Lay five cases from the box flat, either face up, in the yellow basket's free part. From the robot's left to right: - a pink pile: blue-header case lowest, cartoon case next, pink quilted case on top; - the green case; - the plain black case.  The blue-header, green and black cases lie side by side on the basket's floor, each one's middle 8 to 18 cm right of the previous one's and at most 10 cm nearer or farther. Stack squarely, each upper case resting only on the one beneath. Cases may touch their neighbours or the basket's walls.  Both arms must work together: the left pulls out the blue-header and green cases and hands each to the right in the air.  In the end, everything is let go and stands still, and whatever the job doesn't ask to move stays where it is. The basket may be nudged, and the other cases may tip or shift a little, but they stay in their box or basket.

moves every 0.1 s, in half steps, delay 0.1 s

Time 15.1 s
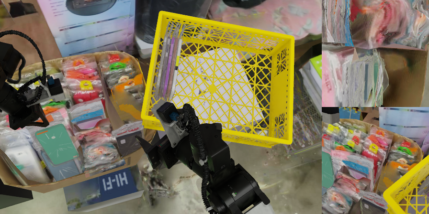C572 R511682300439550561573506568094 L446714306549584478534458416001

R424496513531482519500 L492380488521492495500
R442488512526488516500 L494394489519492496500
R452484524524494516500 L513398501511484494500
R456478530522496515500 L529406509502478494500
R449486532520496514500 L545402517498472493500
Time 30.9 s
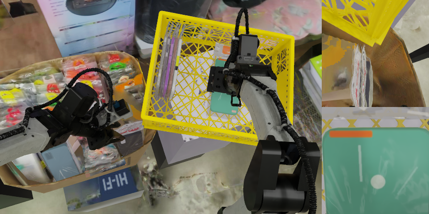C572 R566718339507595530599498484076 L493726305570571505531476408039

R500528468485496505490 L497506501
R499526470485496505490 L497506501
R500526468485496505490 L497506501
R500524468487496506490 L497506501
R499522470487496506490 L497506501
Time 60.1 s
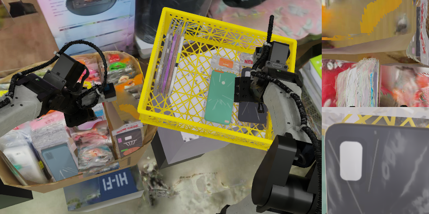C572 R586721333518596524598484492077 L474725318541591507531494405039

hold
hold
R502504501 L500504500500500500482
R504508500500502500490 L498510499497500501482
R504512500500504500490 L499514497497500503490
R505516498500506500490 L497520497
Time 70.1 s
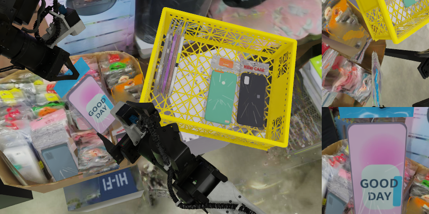C572 R489683302429537559564501577094 L470671323560580495566447447001

R492484499505498504500 L498482499498498493500
R492484499505498504500 L500482500
R492484499505498504500 L503484497
R492484499505498504500 L503488499
R494486500505498504500 L501494498
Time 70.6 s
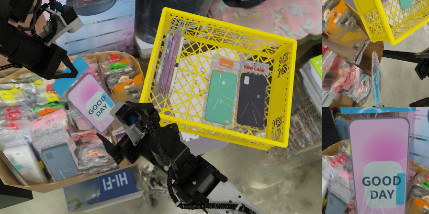C572 R489683302428536559564501577094 L470669323562578496566445448001

R496488500 L501494498
R497492501 L503494499
R500496500 L503494499
R500496500 L503494499
L503494499
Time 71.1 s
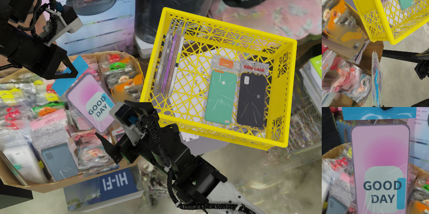C572 R488682302427535559564501577094 L470669323562578496565445448001

L503494499
R486508514 L500496500
R472520528504498501500 L499500502502500501500
R461530540
R461522545507498503500
R472498534510498506500
R471482531513498510500
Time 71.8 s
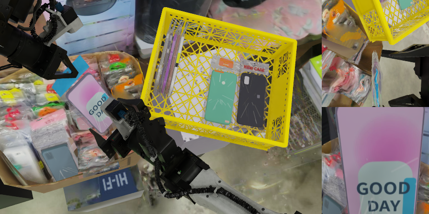C572 R483691307429539558564501577094 L470669323562578495565445448001

R471476530513498510500
R471482530512498507500
R475486527510498506500
R478482524509498505500
R481482521509498504500
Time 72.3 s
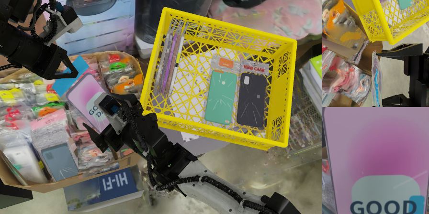C572 R479693311427535559564501577094 L470669323562578495565445448001

R482482519509498504500
R482488519507498503500
R482492519506498502500
R485490518506498502500
R490484513506498502500
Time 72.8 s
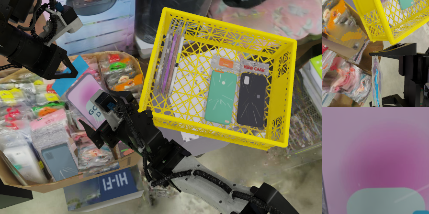C572 R476694313427534560564501577094 L470669323562578496566445448001

R494482510507498503500
R495482509506498502500
R493484508506498500500
R495486509
R495486509
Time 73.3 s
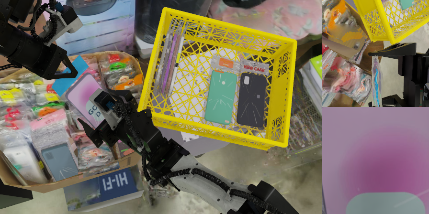C572 R476694313427533560564501577094 L470669323562579496566446448001

R495486509
R495488509
R496488509
R496488509
R496488509
R495488509
R496488509
R496488509
R496488509
R495488509
R495488509
R496488509
R496488509
R496488509
R496488509
R496488509
R496492505
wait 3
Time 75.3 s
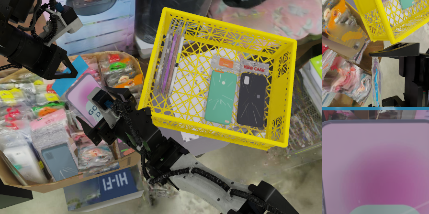C572 R475692314427531560563499578094 L470669323562579496566446448001

R500502500500500500474
R499500502500500500474
R500498500500500500485
R500498500500500500491
R500498500500500500492
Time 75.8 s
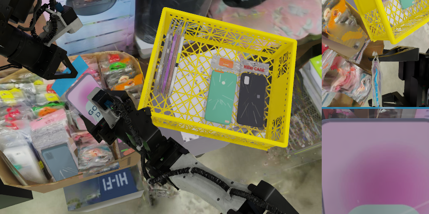C572 R475692314427531560563498578077 L470670323562579496566446448001

R500498500500500500492
L500500500500500500534
L500500500500500500534
L500500500500500500522
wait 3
L490490498503498499500
L482482497506496496500
R512482518491504490490 L474472494507494494500
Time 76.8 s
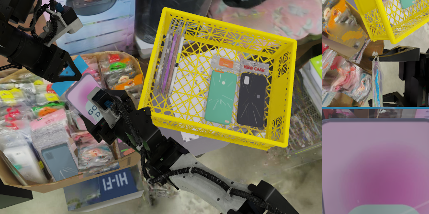C572 R475692314427531560563498578077 L469671322561579494566445449033

R527462534481508482490 L469458497512494492500
R528460532481508482490 L480456503514496491500
R540474529479516483490 L483458500514498491500
R545500522473524481490 L482462497513498490500
R552514531469536481490 L491492501517506494506
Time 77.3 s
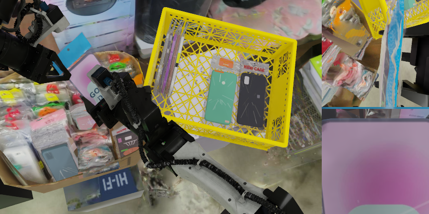C572 R478683322433541563568499573076 L464666321562578499568446451033

R559512542471548487490 L503516503526516499506
R561518547470554488490 L517538507533526502500
R562530550470556488490 L522548515539530504500
R563534553470558488490 L526550521543532506500
R566530551470560488490 L528546522546532507500
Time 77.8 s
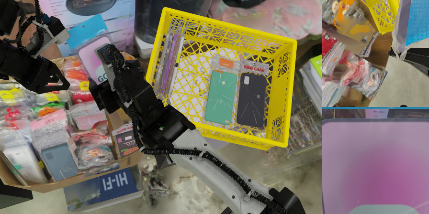C572 R484679331451550571583502555076 L463675319560580498565450443039

R567524550472560489490 L527544524548532508500
R567522548472560489490 L525542523548532508500
R571526545472560489490 L525542525548532508500
R571528543472562489490 L524544527548532508500
R575530540471562487490 L524544527548532510500
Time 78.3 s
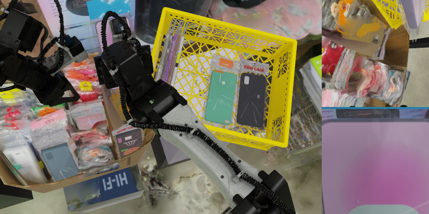C572 R491678343476560576596505527076 L467689319555584501555464425039

R579530535471562487490 L526544527548532510500
R597538514470552488490 L526536527545530507500
R614548493469544490490 L524532527543528506500
R615552480469536492490 L521524528539524504500
R610546470472528495490 L520526525536522506500
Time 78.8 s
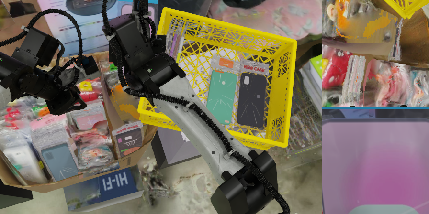C572 R506680351501572570600503496076 L469702319549587506542482411039

R603542461475520499490 L523528524535522505500
R601540449476514501490 L521536523532522506500
R572524453481508504490 L519522522526518504500
R567518455483506504490 L517526522522514504500
R571520455481504505490 L516534519517512507500
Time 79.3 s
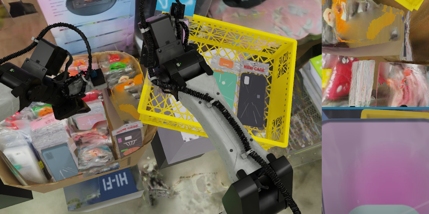C572 R522685349507578562599503485076 L471708319548587510534493406039

R587532448477504504490 L514552514512512509500
R569526456480504501490 L512544513508510507500
R559538454477500504490 L508548512506510507500
R555552453474498507490 L507548509503508508500
R564566446469498507490 L508554507502508507500
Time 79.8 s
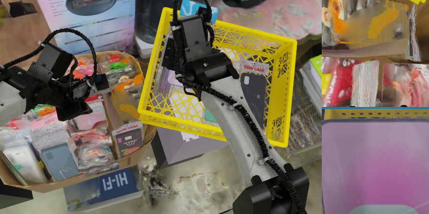C572 R534688346506582556598506481076 L472713320546588510530496405039

R556580451469498509490 L506560507497506507500
R533588455467496513490 L505560504496506509500
R512596459466492515490 L505560504495506509500
R500600468469492514490 L507544505500504506500
R498606471468494511490 L508528507502504505500
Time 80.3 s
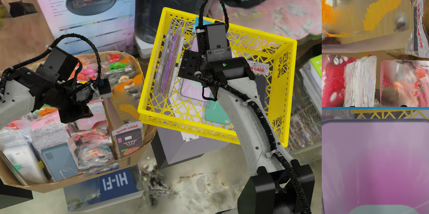C572 R543699341501590544597509479076 L471722319542591505529492405039

R495598474471494508490 L510516508506504502500
R496574477478496507490 L510514508506504502500
R495560479483496504490 L510514508504504501500
R498556478485498505490 L508514507504504501500
R498558478484498502490 L508514507504504501500
